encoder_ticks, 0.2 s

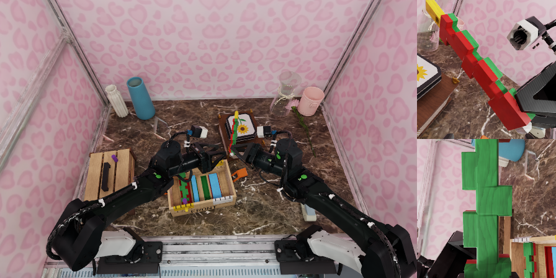R joints 30 62 39 8 -26 66, 273 -62 257, 54 81 -22, 11 -33 -94, 30. L joints -38 75 40 26 27 -22, 275 -6 250, 42 -90 -14, -79 -44 44, 51. Camera -136 20 940, 55 1 -83, -1 -100 -2
2387,2749,2489,2138,1758,2800,30,1620,2904,2507,2340,2358,1797,51

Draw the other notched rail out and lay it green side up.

2364,2761,2562,1919,1842,2675,0,1587,2937,2602,2167,2279,1713,52
